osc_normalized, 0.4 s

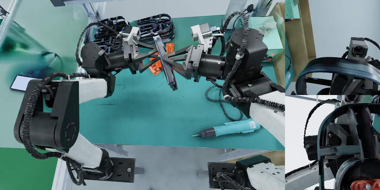R 282 5 272, 29 95 -12, 13 -16 -98, 23. L 334 43 230, 15 -99 5, -6 4 100, 44. Camera 0 0 702, 38 15 -91, 5 -99 -14

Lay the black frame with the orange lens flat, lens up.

[-0.003, -0.021, -0.066, -0.222, -0.345, 0.230, 1.00, -0.051, 0.222, -0.054, 0.149, -0.168, 0.168, 0.08]
